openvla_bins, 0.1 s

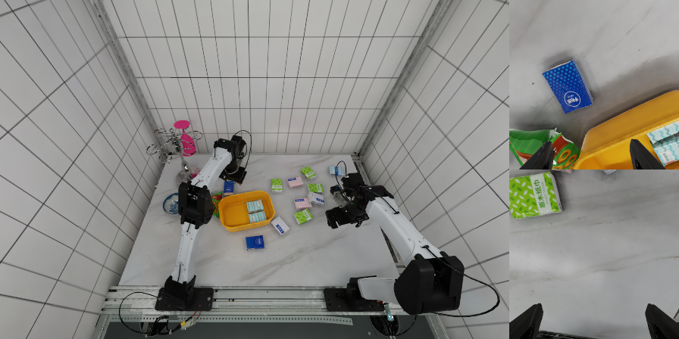R 338 201 807, 1 52 86, 97 -21 12, 93. L -99 53 965, 0 55 84, 95 26 -17, 68. Camera 890, -1 -65 -76

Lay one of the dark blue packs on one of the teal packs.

128 128 128 128 128 128 255 124 130 136 127 121 118 216
